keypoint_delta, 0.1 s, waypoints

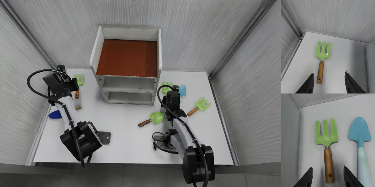R 198 828 431, 10 65 75, 97 9 -21, 49. L -387 716 482, -12 57 81, 98 -5 18, 48. Camera 904, 2 87 49, 100 -2 0

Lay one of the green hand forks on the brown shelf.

R506500516490515487501505496 L489544498513500499503501503
